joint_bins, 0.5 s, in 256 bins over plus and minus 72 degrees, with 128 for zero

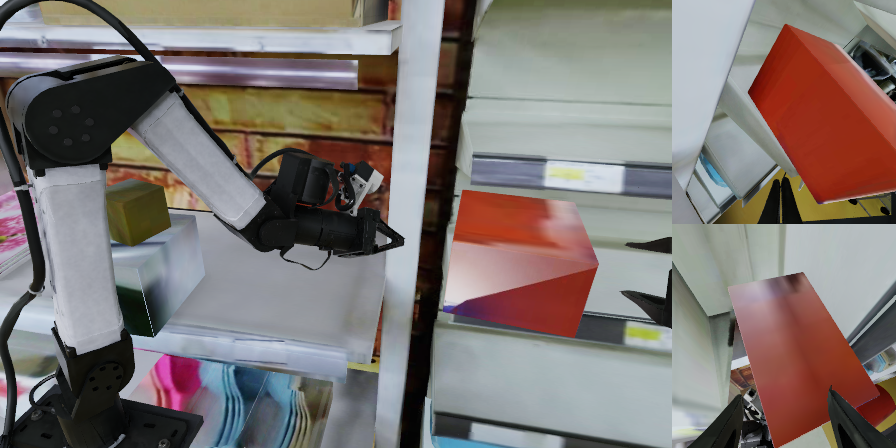R joints -34 58 26 -11 -60 60, 277 -318 108, 79 52 -33, -36 -6 -93, 59. L joints -35 97 41 35 23 -26, 339 -1 78, 50 -80 -33, -61 -59 53, 0. Camera -269 -45 413, 87 21 -45, 23 -97 0

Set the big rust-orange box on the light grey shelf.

130 156 121 186 129 144 164 127 135 132 131 127 127 0
